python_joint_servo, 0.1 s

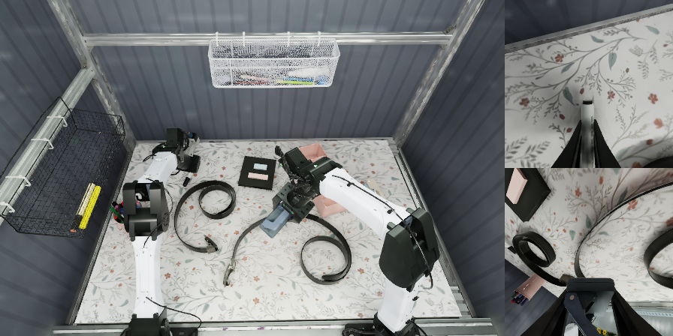R joints 34 108 94 -63 -13 74, 321 -49 135, 7 32 -94, -63 -72 -29, 56. L joints 1 142 119 -35 10 14, 603 277 30, 52 -17 -84, -29 -96 2, 15. Camera -111 44 898, 62 0 -78, -1 -100 -1
right.servo_j([0.589, 1.880, 1.640, -1.091, -0.231, 1.298])
right.gripper.move(0.056)
left.servo_j([0.018, 2.481, 2.079, -0.615, 0.171, 0.240])
left.gripper.move(0.015)

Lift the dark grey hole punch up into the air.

right.servo_j([0.595, 1.898, 1.652, -1.051, -0.250, 1.300])
right.gripper.move(0.015)
left.servo_j([0.004, 2.509, 2.085, -0.629, 0.148, 0.257])
left.gripper.move(0.000)
